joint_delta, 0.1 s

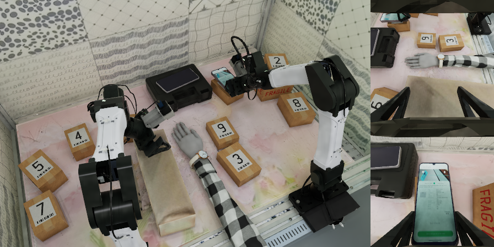R joints 3 110 68 -2 -1 0, 502 -281 77, 69 5 -72, 6 -100 -1, 74. L joints -14 98 82 -62 42 71, 316 113 188, -2 -69 -72, -100 0 3, 91. Camera -186 270 909, 56 -27 -78, -43 -90 0

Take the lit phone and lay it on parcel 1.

R500500480518498499459 L500500500500500500501
